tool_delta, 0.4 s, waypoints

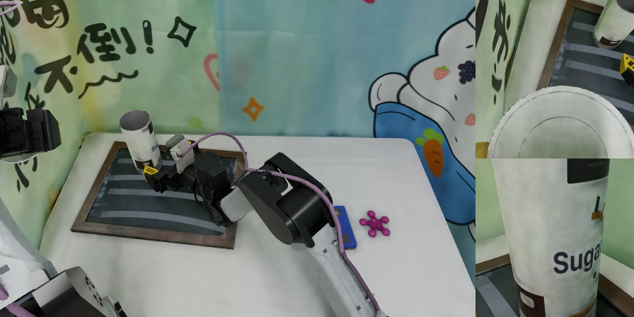R -196 641 555, -78 4 63, 63 0 78, 94. L -344 373 358, -10 81 58, 98 -2 20, 78. Camera 726, -1 76 65, 100 1 0

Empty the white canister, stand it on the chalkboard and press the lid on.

R490496522500500500501 L500500500500500500489
